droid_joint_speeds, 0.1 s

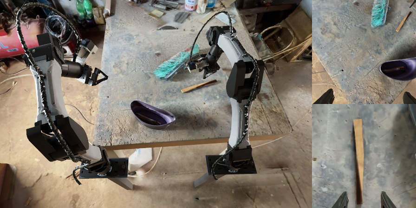R joints 6 132 124 -83 -12 -102, 437 -204 98, -5 19 -98, 95 30 1, 46. L joints 19 83 90 -78 38 44, 310 274 273, 43 -51 -75, -58 -79 20, 92. Camera -160 45 839, 50 0 -87, -3 -100 -1

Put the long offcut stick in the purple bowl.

[0.00, 0.00, 0.00, 0.04, -0.01, 0.02, 0.50, 0.00, 0.00, 0.00, 0.00, 0.00, 0.00, 0.00]
